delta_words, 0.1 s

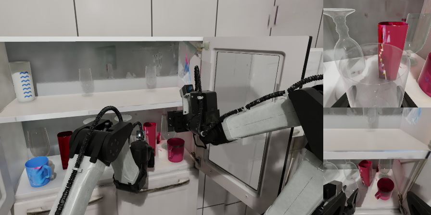R 65 266 722, -29 17 94, 95 0 30, 87. L -82 449 808, -3 9 100, 100 0 3, 58. Camera 528, 0 31 95, 100 0 0

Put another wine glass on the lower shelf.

R right 0 tipaway 0 open 1 L left 1 down 1 away 3 tipaway 0 close 41
